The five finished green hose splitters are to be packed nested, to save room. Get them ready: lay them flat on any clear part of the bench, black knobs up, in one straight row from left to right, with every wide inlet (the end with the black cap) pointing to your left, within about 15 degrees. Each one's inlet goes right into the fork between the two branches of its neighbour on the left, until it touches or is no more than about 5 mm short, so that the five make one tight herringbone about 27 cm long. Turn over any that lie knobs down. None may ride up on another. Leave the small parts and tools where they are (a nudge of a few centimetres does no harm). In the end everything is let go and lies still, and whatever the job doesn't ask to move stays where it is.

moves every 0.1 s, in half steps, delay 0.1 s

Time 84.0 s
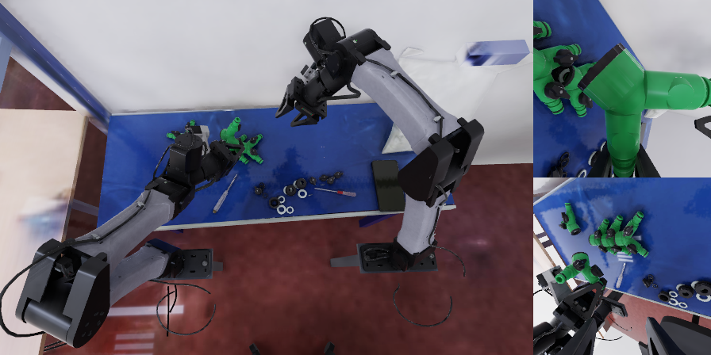C571 R514654343444582488582553479047 L486672330566546559540412524020

R521466494450536515500 L607410512557522462490
R519466494452534515500 L605404512559520460490
R517468494454532513500 L596404509557520460490
R513474493462526512500 L576404506552516464490
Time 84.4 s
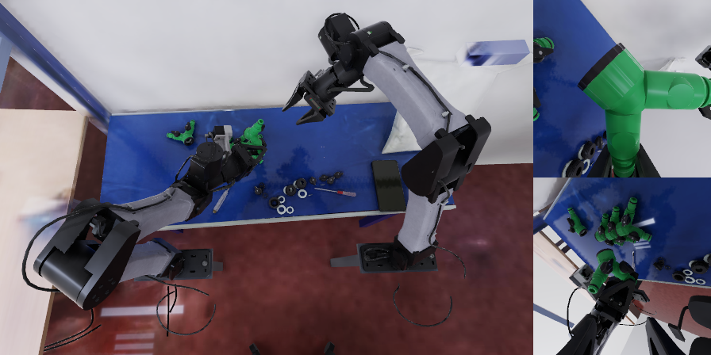C571 R517650343437576482573550454047 L501672330576532556533406509020

R511476493469522511500 L564402507548514467490
R509478493473518511500 L558404506546512469490
R509480493475516509500 L556410506542512470490
R511482493477516508500 L554412506539512472490
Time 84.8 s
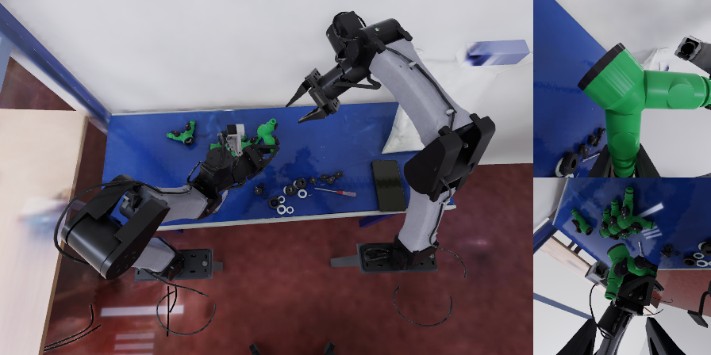C571 R518648343432571479566546440047 L509671330581520555526403497020

R509486491479514508500 L547408507537510472490
R509486491481512506500 L544408507537510474490
R511484489475516507500 L536416504533510477490
R515478492471520511500 L528422501528508481490
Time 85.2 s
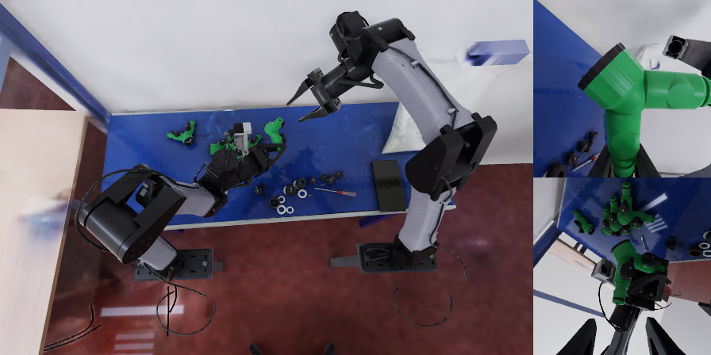C571 R518647343430568478561542433047 L513669331583513554521403491020

R517478492469522511500 L524426499526508483490
R511476489464526512500 L522430498524508483490
R503474488462530514500 L522430498524508485490
R499470488472524513500 L522432498524508485490
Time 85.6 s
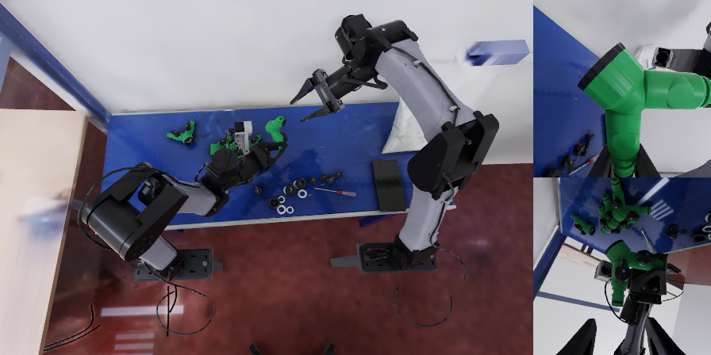C571 R520648343426563475553530421047 L514667332583510554519403489020

R501462494489516513500 L519440496522506486490
R502456498500510514500 L513452495517506488490
R504460496503506512500 L507468495513504493490
R507466495503504510500 L502480498508502497490
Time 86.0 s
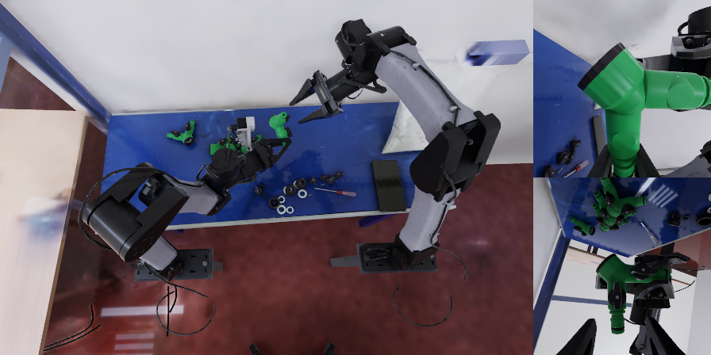C571 R519648342423559474546523414047 L516661332585502553514403482020

R507468495505504509500 L502490498
R505472494505502507500 L500494498
R502480496504502504500 L500496498
R500494498
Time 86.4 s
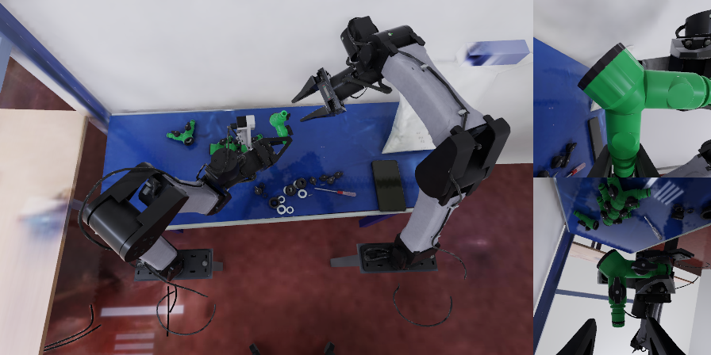C571 R520644342421557476544526414047 L516660332585500553513403479020

hold
R500506500
hold
hold
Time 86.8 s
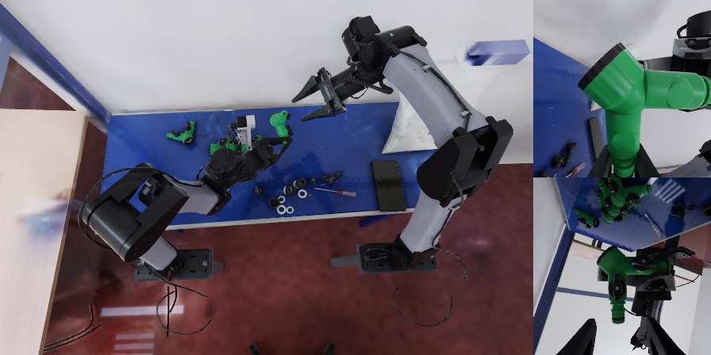C571 R520643341421556477544526414047 L516660332585500553513403479020

hold
hold
L500504500
L500506500
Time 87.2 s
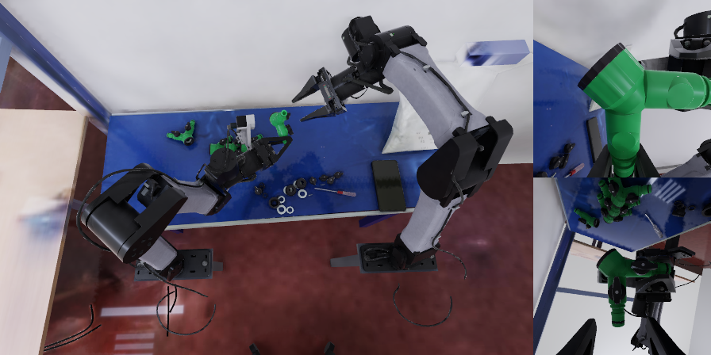C571 R520643341421556477544526414047 L516659332585499553512403478020

R478508500501484506500 L500506500
R458514499503472510500 L500504500
R454514501503470512500 L500504500
R455530485497476508500 L500506500
R461532470494484503500 L500506500
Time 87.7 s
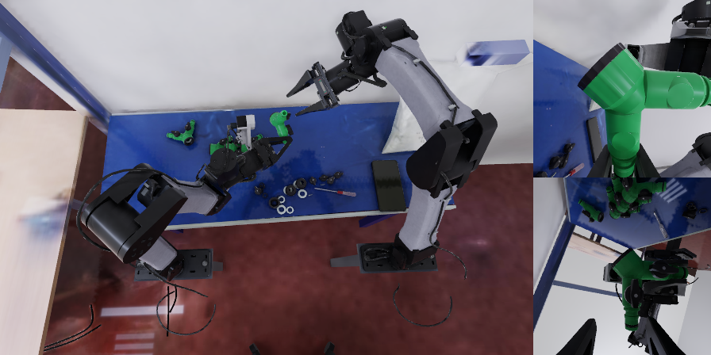C571 R516643345420554474548532418047 L516659331585499553512403478020

R463526470494490501500 L500504500
R464526476496492500500 L500504500
R468516484 L500504500
R473510489 L500504500
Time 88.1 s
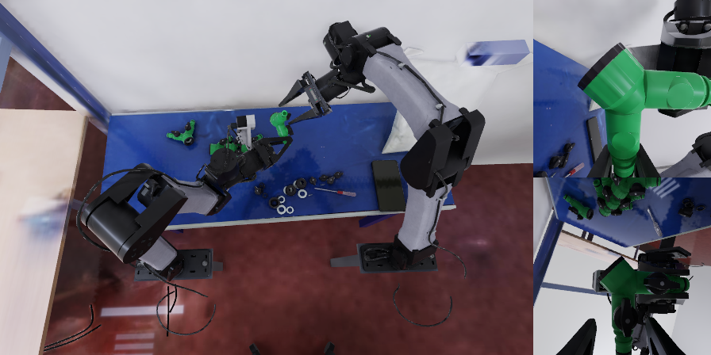C571 R512647341421553468552529420047 L517659331585499552512403478020

R475510489
R475510487
R474510485
R475506485
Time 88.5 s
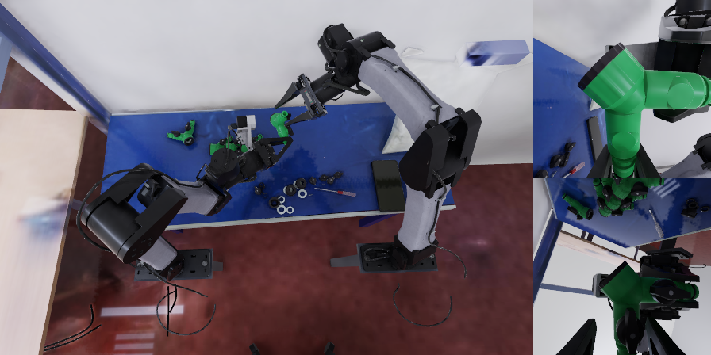C571 R510649341421552468552529420047 L517659331585500552513403479020

R481500488
R487496490
R489496491
R491496489
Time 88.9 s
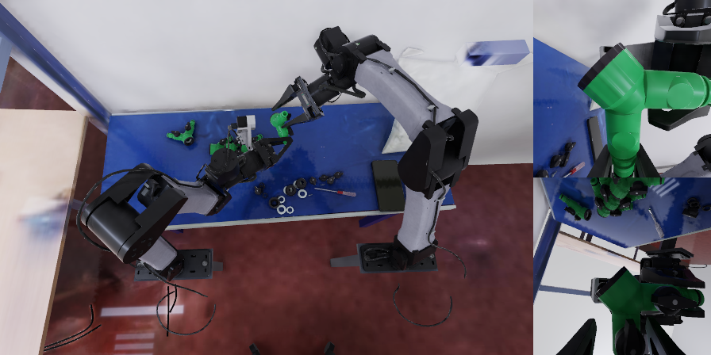C571 R508650340421552468552528419047 L517659331585500552513403479020

R491496489
R493496489
R495496491
R498498496
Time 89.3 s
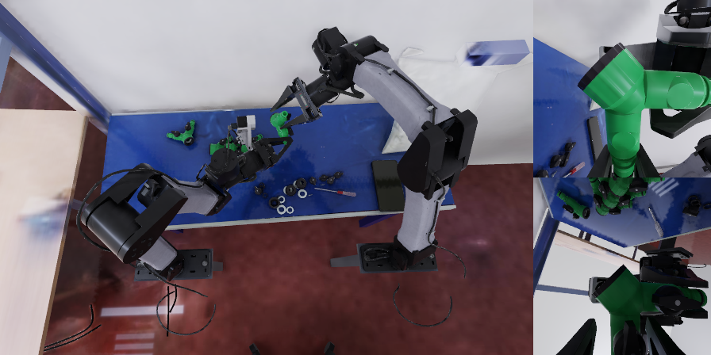C571 R507650339421552467553529420047 L517659331585500552513403479020

hold
hold
hold
hold
R500502500500500500460
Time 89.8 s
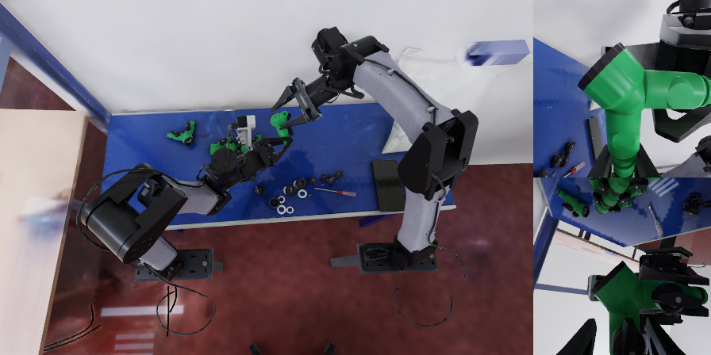C571 R507649339421552467553529420047 L517659331585500552513403479020

R500502500500500500460
R500500502500500500475
R500500502500500500479
R500500502500500500479
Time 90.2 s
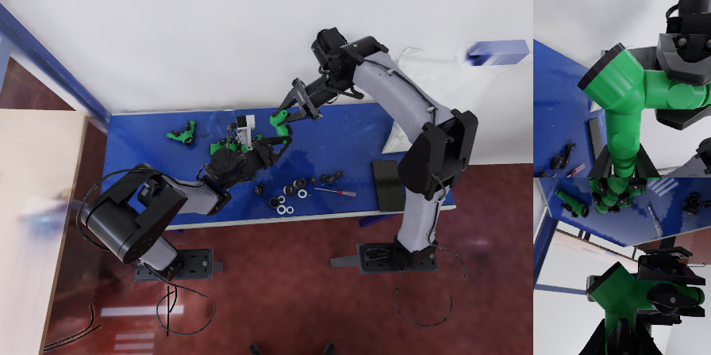C571 R507650339422552467553529420022 L516659332585500553513403479020

R500500502500500500479
L500502498500502500517
L500502498500502500517
L500500498500502500515
hold
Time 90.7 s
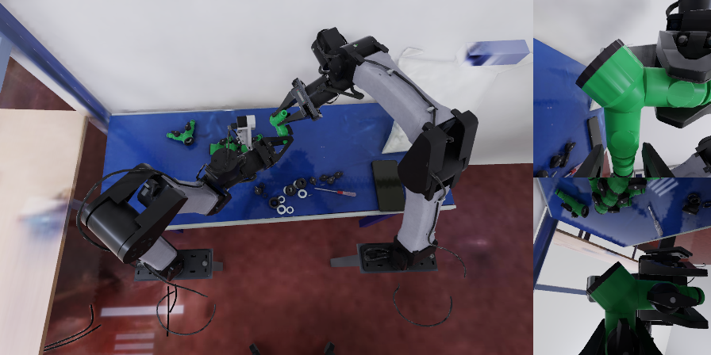C571 R507650339422552467553529420022 L517659331585500552513403479035

hold
L498500504
R504496504 L481500492
R509494507 L464500482
R521486512 L439502465
R529484511 L424502457
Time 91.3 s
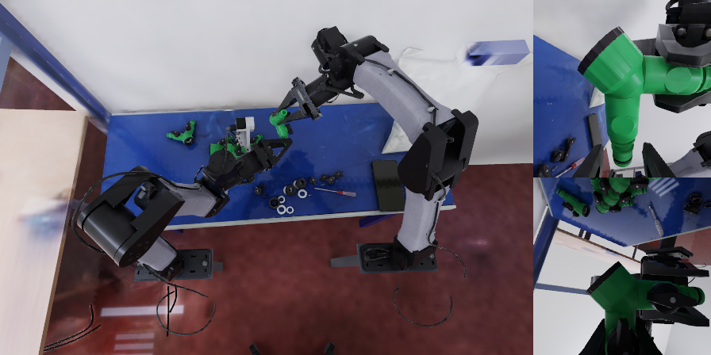C571 R507649339421552467553530421022 L515659329586500551513403479036

R533490510 L433500466
R534500486507492495490 L436504481495494511500
R530506461519484490490 L432512492487490525500
R524526448530476487490 L419532505478484538527
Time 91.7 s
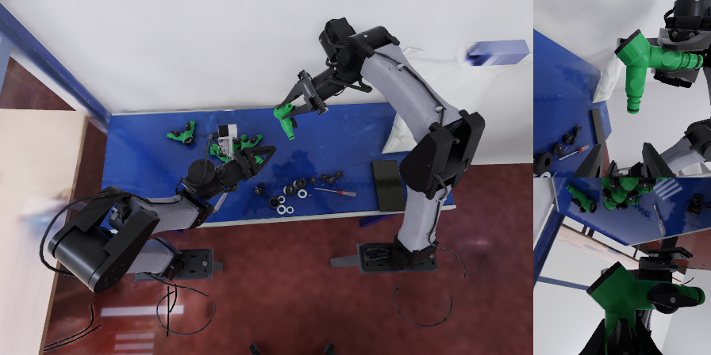C571 R510645340421553469554535423022 L504656324585500553514403478036

R520536444538472484490 L414566511466482551527
R512548449544470485490 L418600517455480557513
R504560464550468485490 L421602519453482559500
R500566482554470488490 L419594519455482557500
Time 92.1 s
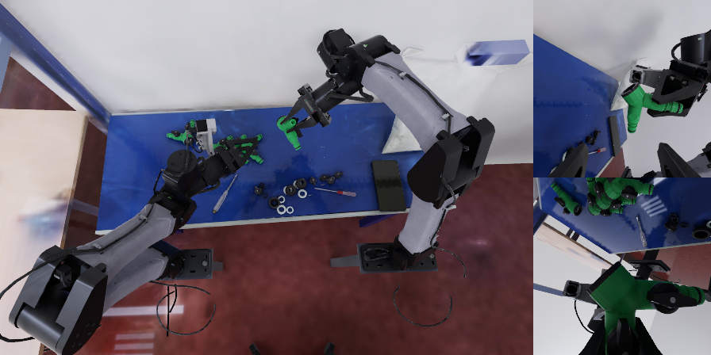C571 R513650333429563469565541436022 L492656327577517561532406486062

R498566496556470488490 L416584517457482558500
R498562502558470488490 L414578515460480556500
R495558506559468491490 L412572514462480556500
R497556510559468491490 L410572514462478556500
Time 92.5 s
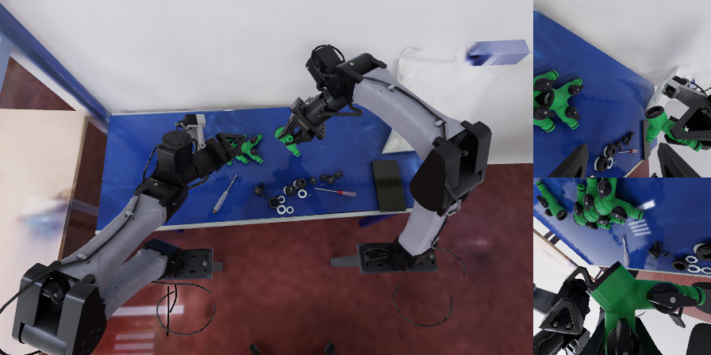C571 R512661330437573474576549456022 L481663331565543563554416503062

R497554512559468491490 L406576516460476556500
R496552516559468491490 L404578515459476558500
R496550518562468489490 L402574513461476558500
R494546521562468489490 L402568513464476556500
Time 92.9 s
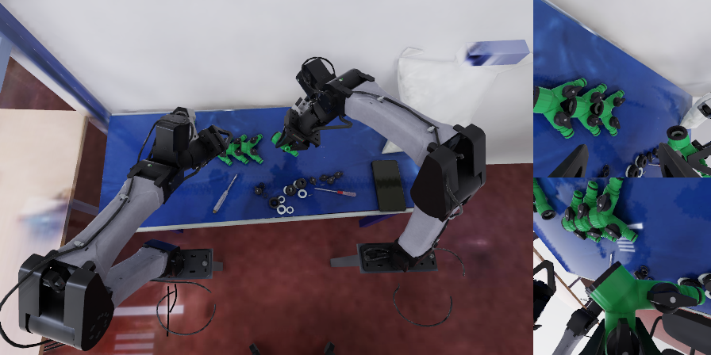C571 R511670330445581482583552481022 L470669336546565561570432520062

R493544523561468491490 L400564513464476556500
R493542527561468491490 L400564513464474556500
R495540530563470491490 L400562513463474558500
R494536532563470491490 L400562509463474558500
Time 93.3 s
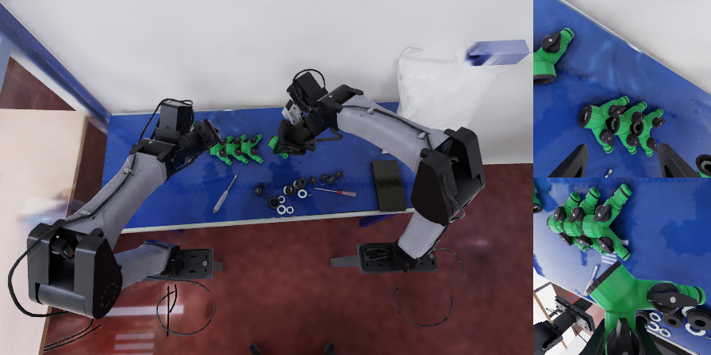C571 R510678331451587494587550506022 L460675341523580555581453535062

R492530533563470491490 L398560509463474558500
R490526537565468491490 L401562507463474558500
R492522539563470491490 L407562504466474557500
R494510536551478494490 L422550493471478545500
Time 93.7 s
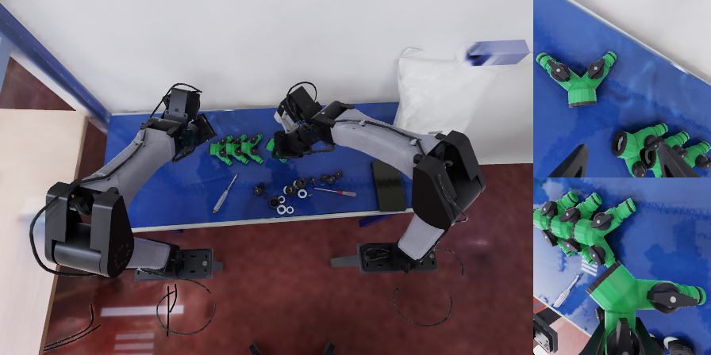C571 R509685332455589507586541530022 L450682347498589546585477547062

R494508538551478494490 L439534483476484534500
R492508537555476494490 L454520477483488522500
R492514535559472493490 L464514480486490517500
R490512535559472491490 L468516478486492515500
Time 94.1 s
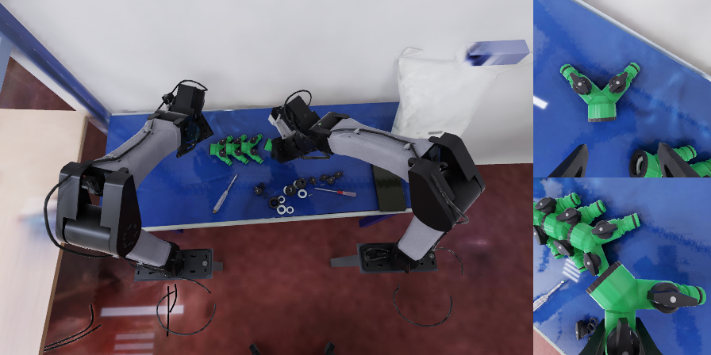C571 R508689335456588518583531547022 L445686348487590541585489552062

R490500537551478496490 L470518479485492512500
R490494539549480495490 L470518479485492512500
R492494537549482495490 L474516481487492511500
R492498533547482495490 L482512484491494507500
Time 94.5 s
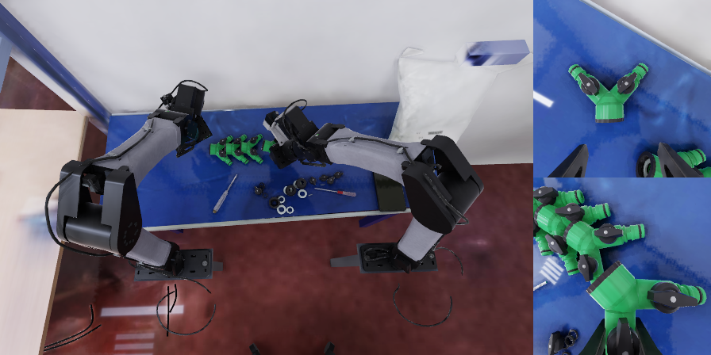C571 R507691337456585528577519561022 L443687347483591538584494554062

R492498531549480495490 L491506491496496504500
R490496533551480496490 L496502496
R490494533549482495490
R490488531538488498490
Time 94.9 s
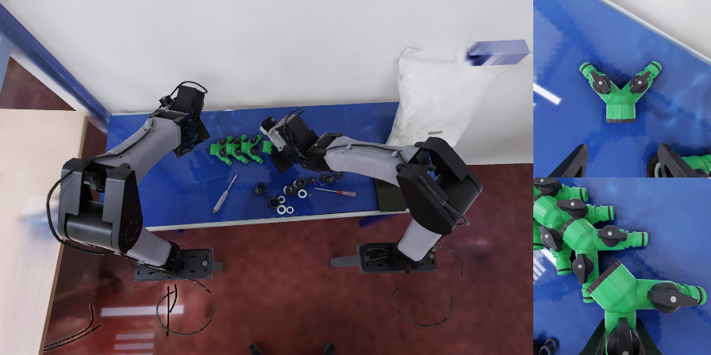C571 R506694338456582537570506571022 L441687346480591535584498555062

R493484529530494499490
R495484526522498500490
R500490520518500500490
R500492516514500500490
